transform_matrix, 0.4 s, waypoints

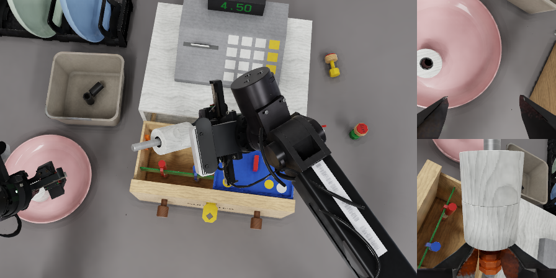R 363 32 231, 15 67 -72, 90 21 39, 20. L 263 306 145, 32 -17 -93, 39 -87 29, 66. Camera 160 5 907, 28 0 -96, 6 -100 2
right matrix: -0.416 0.896 0.154 0.363 0.708 0.213 0.673 0.032 0.571 0.389 -0.723 0.231; gripper: 0.020
left matrix: 0.864 0.392 0.315 0.263 0.457 -0.874 -0.165 0.306 0.211 0.287 -0.934 0.145; gripper: 0.066

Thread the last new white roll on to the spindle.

right matrix: -0.416 0.896 0.155 0.363 0.709 0.213 0.672 0.032 0.569 0.389 -0.724 0.231; gripper: 0.000
left matrix: 0.909 0.317 0.272 0.260 0.338 -0.940 -0.035 0.339 0.245 0.124 -0.962 0.102; gripper: 0.067
